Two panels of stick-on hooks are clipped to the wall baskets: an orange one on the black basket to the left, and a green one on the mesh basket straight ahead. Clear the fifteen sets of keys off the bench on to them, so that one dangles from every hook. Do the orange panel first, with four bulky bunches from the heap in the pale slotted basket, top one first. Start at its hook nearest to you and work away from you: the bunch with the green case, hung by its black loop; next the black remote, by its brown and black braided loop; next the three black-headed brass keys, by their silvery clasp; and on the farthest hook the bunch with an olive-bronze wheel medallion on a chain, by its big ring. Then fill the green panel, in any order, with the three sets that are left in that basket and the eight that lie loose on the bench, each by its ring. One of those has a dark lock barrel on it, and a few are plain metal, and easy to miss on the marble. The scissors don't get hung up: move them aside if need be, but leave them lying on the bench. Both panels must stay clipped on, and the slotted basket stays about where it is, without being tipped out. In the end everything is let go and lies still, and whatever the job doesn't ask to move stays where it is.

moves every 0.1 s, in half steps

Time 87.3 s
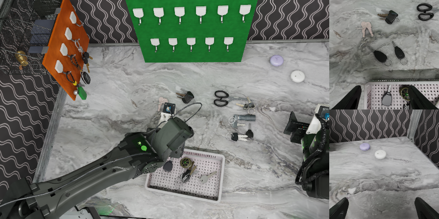C562 R590698338522533592597505475091 L480688322509581557598504480066

L617528417486578475500
L609524423488572475500
L581520449491550483500
L554524469491532491500
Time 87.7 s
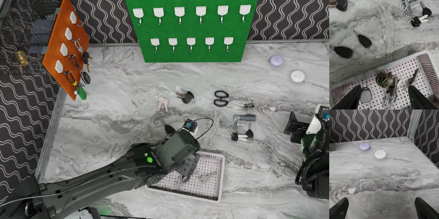C562 R590698338522533592597505475091 L494696310532586541585494447066

L533532484494516498500
L521534489494510500500
L515534491494508502500
L511534489494506504500
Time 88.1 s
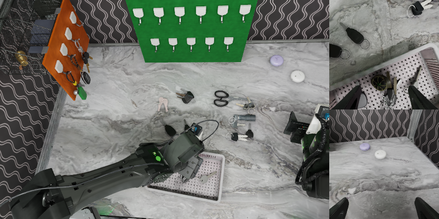C562 R590698338522533592597505475091 L495703308529589535583495444066

L511520491
L514506495
L516494495504504494500
L516492495503504492500
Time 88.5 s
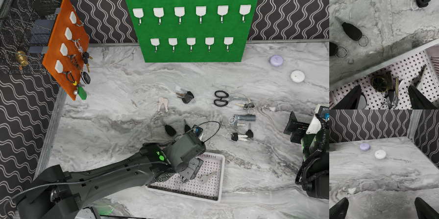C562 R590698338522533592597505475091 L495706308527590533583496444066

L516492495504504494500
L514492495502504494500
L514492495502504494500
L514492495502504494500
L514492495502504494500
L514492495502504494500
L514492495502504494500
L514492495504502494500
L512492495504502494500
L512492497502502494500
